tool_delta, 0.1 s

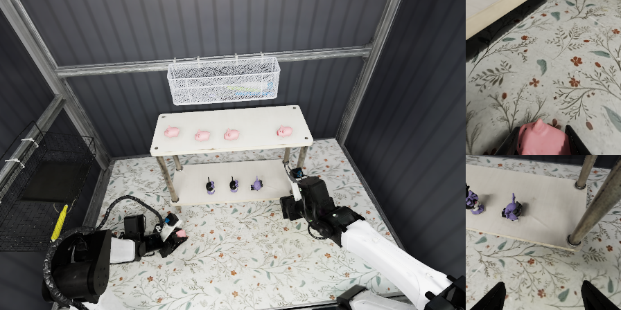R 170 698 458, -21 65 73, 96 -1 27, 71. L -220 857 415, 69 54 48, 58 -1 -81, 40. Camera 874, -3 72 69, 100 4 0

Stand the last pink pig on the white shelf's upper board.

R500500500500500500501 L502505496498499497496
